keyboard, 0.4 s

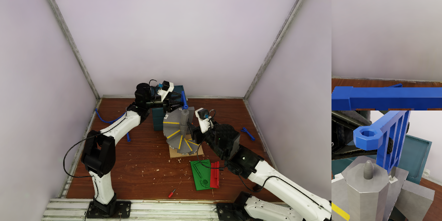R 130 555 404, -42 24 88, 88 -12 45, 56. L 74 538 517, 100 -1 8, 8 1 -100, 50. Camera 874, 0 77 64, 100 0 0

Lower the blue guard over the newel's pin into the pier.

L> f5 x42
